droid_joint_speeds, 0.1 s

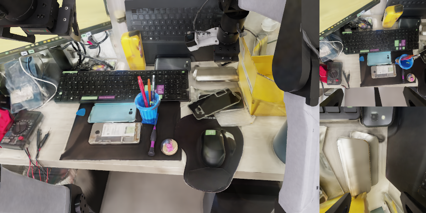R joints 12 124 109 -53 5 -81, 501 -117 97, 37 1 -93, 93 3 37, 74. L joints 12 77 100 -84 7 10, 278 252 303, 47 -1 -88, 0 -100 2, 92. Camera -80 1 530, 64 10 -77, 9 -99 -5

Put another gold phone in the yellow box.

[-0.01, 0.00, 0.01, 0.02, -0.02, -0.01, 0.19, 0.00, 0.00, 0.00, 0.00, 0.00, 0.00, 0.00]
